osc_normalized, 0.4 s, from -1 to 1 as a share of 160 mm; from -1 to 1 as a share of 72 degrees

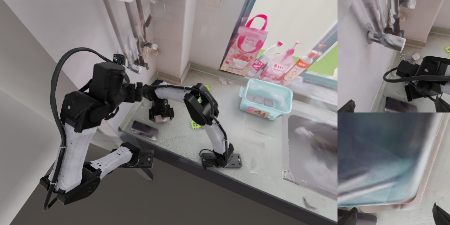R 223 79 30, -16 -7 -98, 11 -99 6, 90. L 191 193 377, 81 -5 -59, -10 -99 -4, 92. Camera -175 29 828, 49 2 -87, 1 -100 -1

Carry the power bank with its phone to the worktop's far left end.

[-0.089, -0.379, 0.247, 0.025, -0.134, 0.064, -1.00, 0.000, 0.000, 0.000, 0.000, 0.000, 0.000, -1.00]
